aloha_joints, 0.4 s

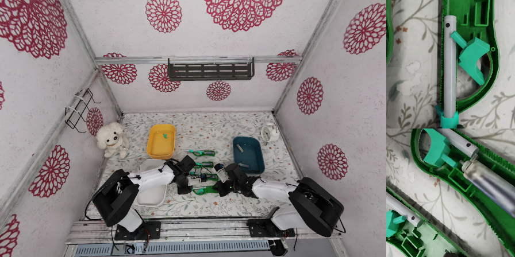R joints 41 81 25 4 -22 20, 187 -62 15, 19 63 -75, 52 -72 -47, 0. L joints -46 89 49 -35 11 37, 183 70 25, 2 -30 -95, -99 -10 1, 11. Camera -121 56 880, 64 -1 -77, -2 -100 0
[-0.798, 1.553, 0.862, -0.617, 0.197, 0.650, 0.12, 0.723, 1.408, 0.432, 0.062, -0.377, 0.356, 0.00]

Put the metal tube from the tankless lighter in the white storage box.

[-0.791, 1.532, 0.905, -0.680, 0.188, 0.651, 0.00, 0.716, 1.423, 0.432, 0.068, -0.386, 0.360, 0.00]
